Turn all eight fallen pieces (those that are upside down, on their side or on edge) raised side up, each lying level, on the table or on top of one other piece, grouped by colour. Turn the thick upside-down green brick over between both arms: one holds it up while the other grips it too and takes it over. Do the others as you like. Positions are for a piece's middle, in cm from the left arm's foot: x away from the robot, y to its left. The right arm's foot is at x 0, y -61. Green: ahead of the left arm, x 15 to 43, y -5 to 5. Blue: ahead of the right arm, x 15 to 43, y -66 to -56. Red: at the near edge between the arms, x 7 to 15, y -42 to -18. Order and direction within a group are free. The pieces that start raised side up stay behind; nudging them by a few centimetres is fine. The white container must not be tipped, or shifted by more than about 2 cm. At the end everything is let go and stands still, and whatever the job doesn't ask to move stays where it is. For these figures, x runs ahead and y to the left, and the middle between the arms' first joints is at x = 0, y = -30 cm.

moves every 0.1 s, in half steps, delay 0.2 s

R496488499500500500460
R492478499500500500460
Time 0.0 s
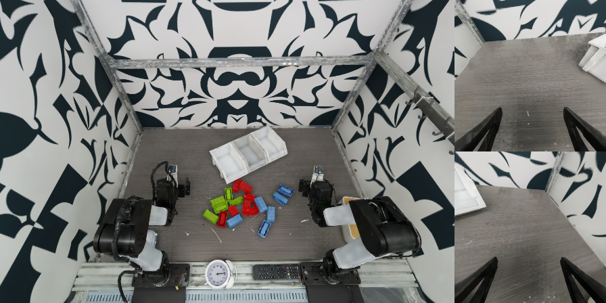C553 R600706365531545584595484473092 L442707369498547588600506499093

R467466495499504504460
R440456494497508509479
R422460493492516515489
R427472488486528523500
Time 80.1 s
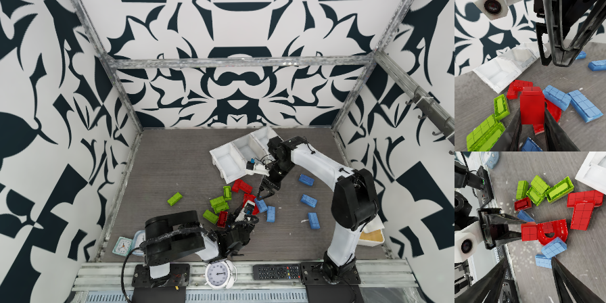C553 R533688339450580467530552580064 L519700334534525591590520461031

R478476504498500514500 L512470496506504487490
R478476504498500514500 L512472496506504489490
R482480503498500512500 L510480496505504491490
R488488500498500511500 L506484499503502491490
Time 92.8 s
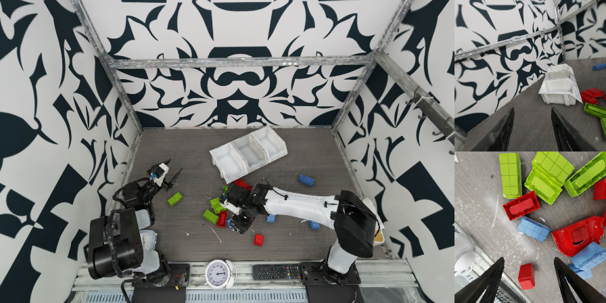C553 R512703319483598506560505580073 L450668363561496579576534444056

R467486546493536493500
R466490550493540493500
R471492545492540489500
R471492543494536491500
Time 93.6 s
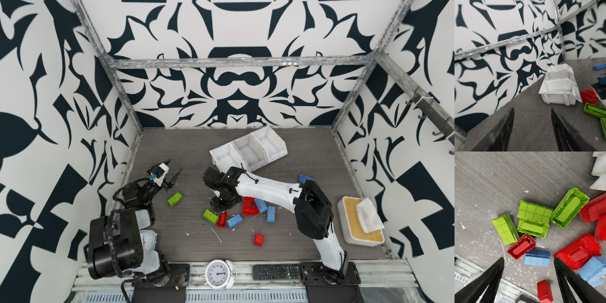C553 R497703332489599505583507556073 L450668363561496579576534444056

R499498520497522492500
R503496516497516492500
R502498514497514494500
R504504513499512494500
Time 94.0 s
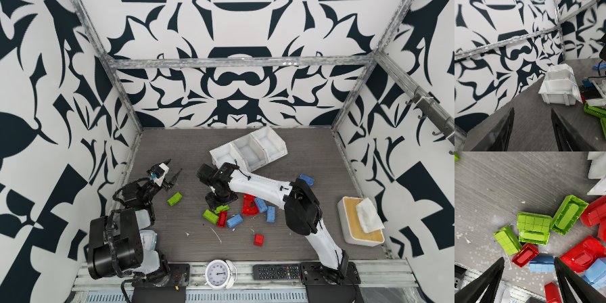C553 R494704336491600503588506546073 L450668363561496579576534444056

R504508513499512494500
R505510515499512494500
R503506516499512496500
R505500515499510496500
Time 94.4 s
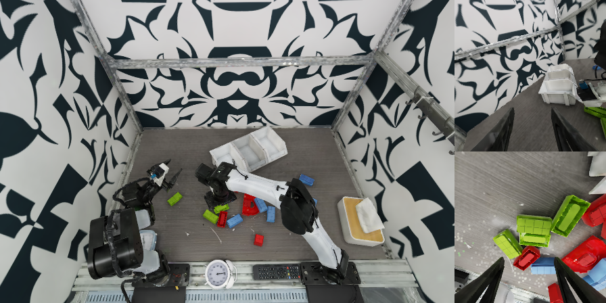C553 R493706336493600502591506542073 L450668363561496579576534444056

R506494513500506498500
R508492511
R508492509
R507492507
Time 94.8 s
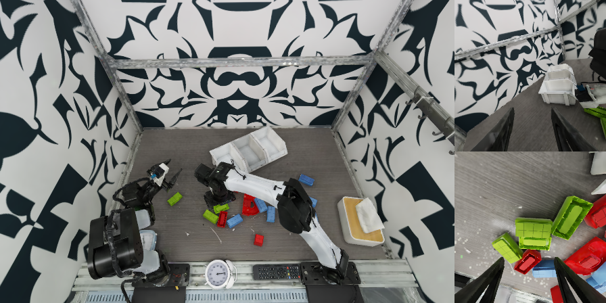C553 R492707337493600502592505539073 L450668363561496579576534444056

R507492507
R505492507
R505494505
R503498504
hold
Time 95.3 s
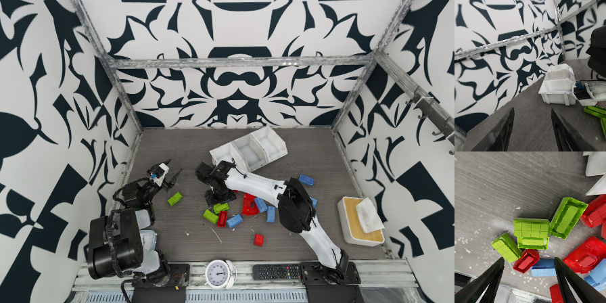C553 R493706338493600502592505538073 L450668363561496579576534444056

hold
hold
hold
hold
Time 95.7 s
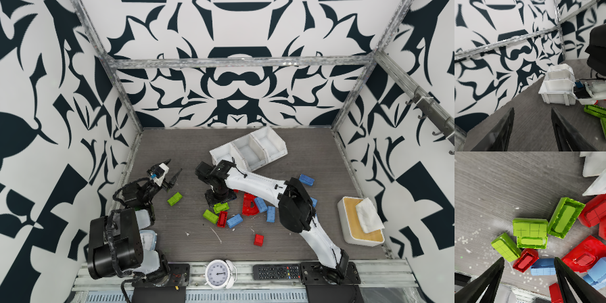C553 R493706338494600502592505538073 L450668363561496579576534444056

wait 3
R500512502502500498505
R500526502501500494505
R500546502499500492500
R500560502496500490500
R500558502497500492500
R496550503
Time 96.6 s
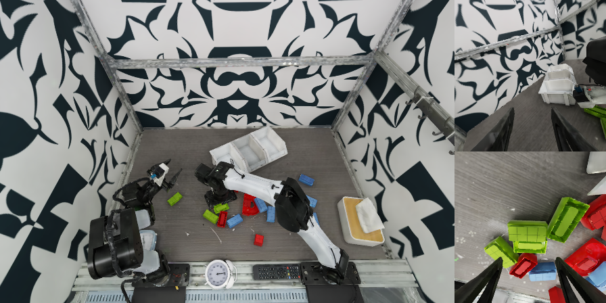C553 R494711339498600501593502538077 L450668363561496579576534444056

R494532503500500498500
R494524503
R498516500
R498508500
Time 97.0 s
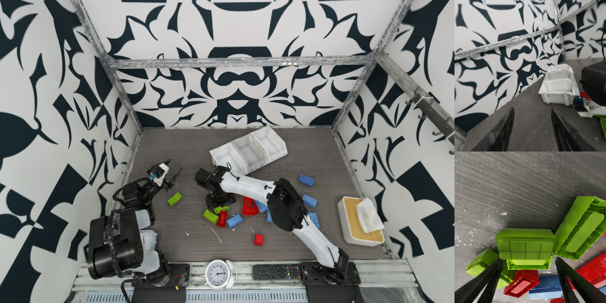C553 R494718339501600500593499538077 L450668363561496579576534444056

hold
hold
hold
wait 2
R500500498500500500476
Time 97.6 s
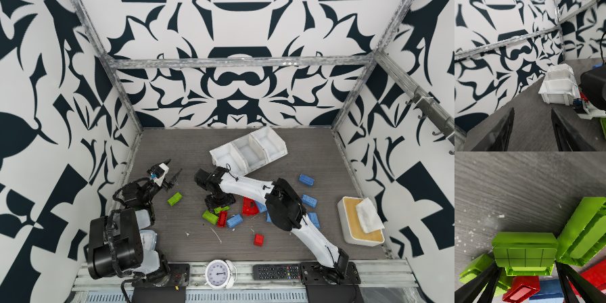C553 R494720339501600500593499538077 L450668363561496579576534444056

R502500498500500500476
R502500498500500500487
R502500500500500500492
R502502498500500498492
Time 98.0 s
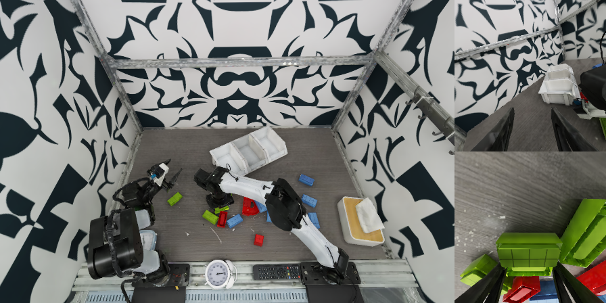C553 R494720339501600500593499538063 L450668363561496579576534444056

R504502497500500498492
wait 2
R502488498 L509500492
R501476496 L520500487500504500500
R503450493 L533500478500508500500
R505424491 L542500473500512502500
R508406488501502508490 L548502470500516502500
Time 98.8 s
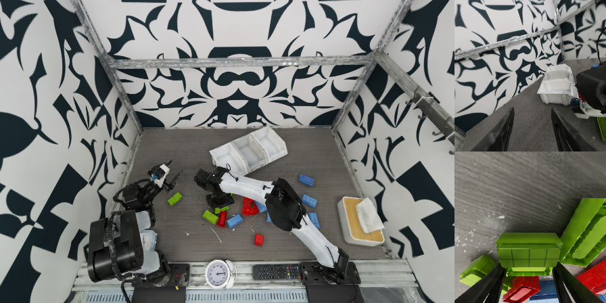C553 R494720339502600500593498537063 L451668362561496579575534443056

R513394484502504512490 L549502467500520502500
R515394481502510526490 L550504469502524502507
R517404479500514538490 L551506465500528502507
R511424480500518549490 L553502463502530502500
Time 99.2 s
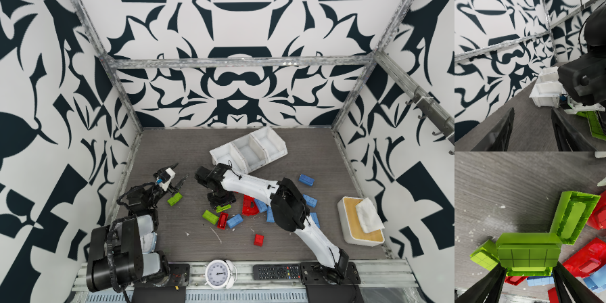C553 R496711338501600500593499536063 L458668357567495574571534438058

R496432490501520557490 L554500461504532501500
R484434499503520564490 L556496458507532503500
R476432500503518568490 L556496458507532503500
R474428500504516570490 L556496458505532503500
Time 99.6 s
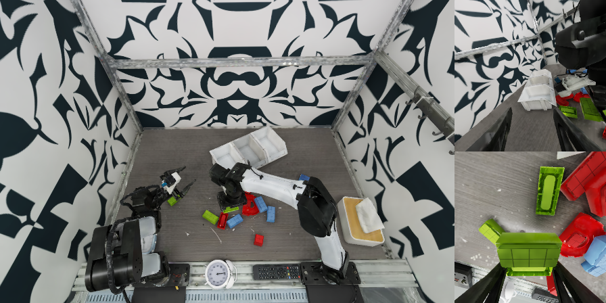C553 R504703333487599499595513528063 L466669353576496564562534429063

R472424501506514572490 L554496457506532501500
R472422501506510574490 L554496457506532501500
R474420500506508574490 L552500459504532501500
R472416503509506576490 L552502461502532502500
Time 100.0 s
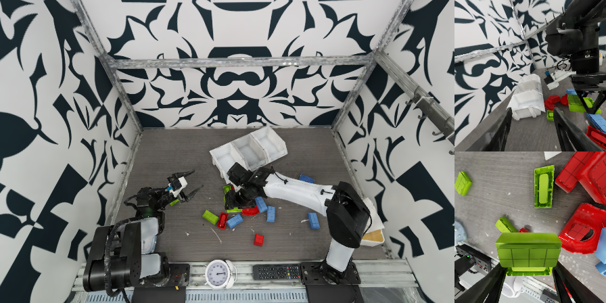C553 R508699330463593502592536517063 L474668347585495552550535421063

R472412503511504577490 L550504461502530502500
R474408502513500577490 L551504463502530502500
R476404502515496579490 L551502463502530502500
R476400502517492578490 L551502465502530502500
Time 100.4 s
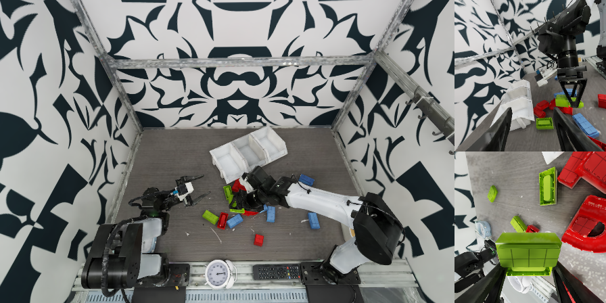C553 R511694328440580506580559511063 L483668341592495538537537415063

R480398499521490578490 L549500465504530501500
R481394497525486577490 L549500467504530501500
R485392494527482579490 L548496470506528501500
R487388494531478576490 L550492471508528501500
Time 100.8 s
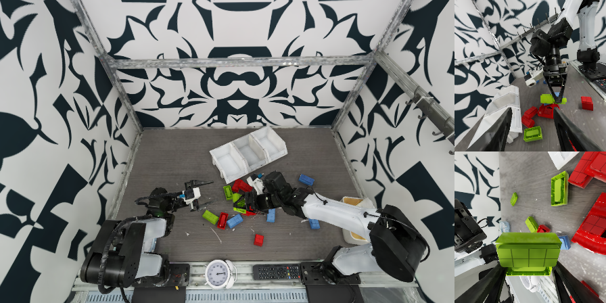C553 R513690327421560509561579510063 L491669334597496524524536410063

R490386491535476573490 L548490474508526501500
R488394492534478559490 L534492484508520501500
R490396489535478555490 L528494487508514501500
R494400487536478549490 L527498489506512501500
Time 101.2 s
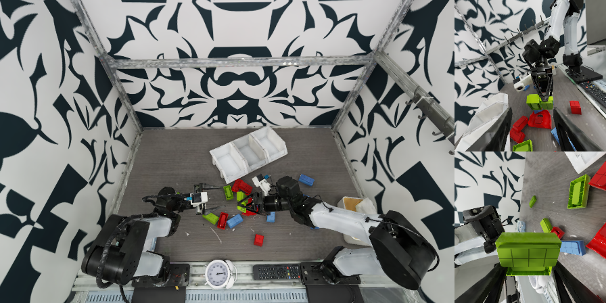C553 R515685327408537509538591515063 L498668329599495510511536407063

R500410486536478545490 L531500489504512501500
R500424488533480537490 L526498496504508501500
R500432488528482532490 L522500498504504501500
R502442486524486524490 L520500501
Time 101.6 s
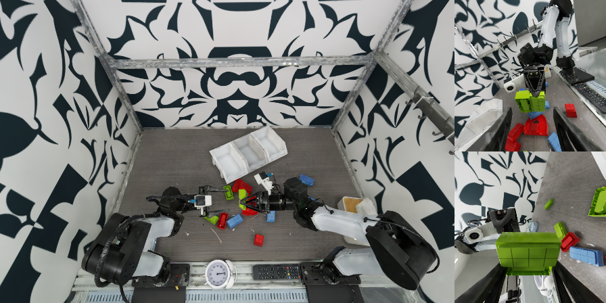C553 R515678326402520507521595524063 L502668325600495503504537407063

R504446485522486521490 L521498503504500499500
R506448487521488519490 L519496503
R506448487521488519490 L519496503504500499500
R504454487521490517490 L513496506
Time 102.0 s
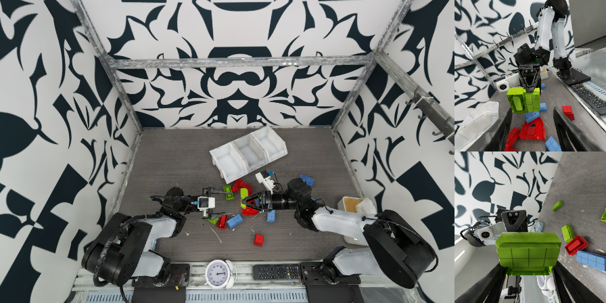C553 R516675325401513504513595529063 L505669323600496500501537407063

R502456488519492515490 L510496509
R500458490518492513490 L506496511
R501460492518492511490 L506496511
R501460492518492511490 L506496511
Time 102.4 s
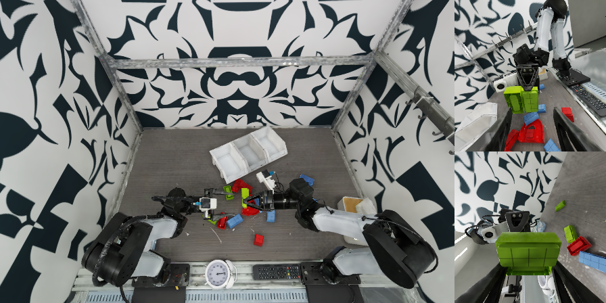C553 R516673325401510503510595530063 L506669322600496499501537407063

R501460492518494511490 L506496511
R499464494518494511490 L506496509
R497474496513496508490 L505500507
R498486500509498505490 L503502504
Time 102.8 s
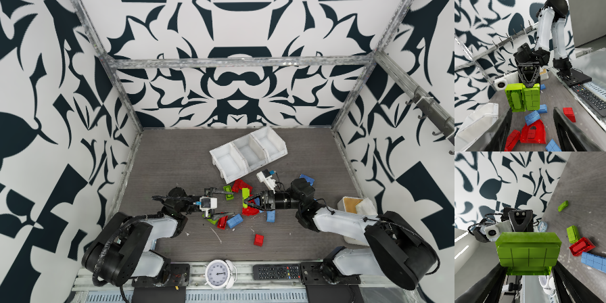C553 R516671324400508501507594533063 L507668323600496500501538408063

R498492502
R498496502
R499498504
hold
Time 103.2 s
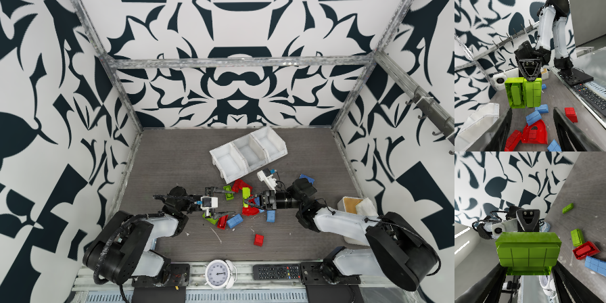C553 R516669323400505499504593537063 L507668324600496500501539408063

hold
hold
hold
hold
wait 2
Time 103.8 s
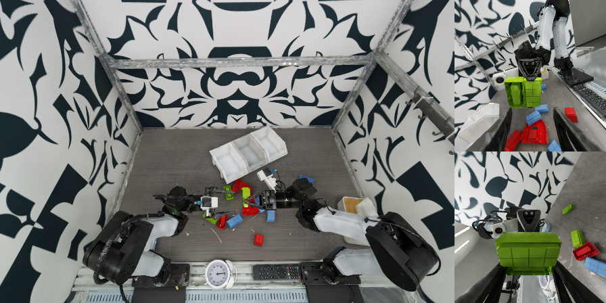C553 R516668324400504499504592538063 L507668324600496500502539408063

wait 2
R493510505499502496490 L489500506500498500500
R485520509499502494490 L478500512500496500500
R476530514496502487490 L461500519500490500500
R472540517494504479490 L447500523500486500500
R468544513492504467490 L442500518498482500500
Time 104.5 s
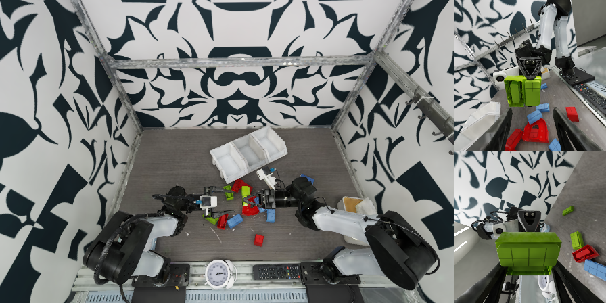C553 R515669325400505500505592539063 L505668325600496502504539408063

R469550511491506459490 L441500510498480498500
R471562511488508451490 L442502506496478499500
R477572508485508448490 L441508510494476499500
R479578508485508444490 L441506514494474499500
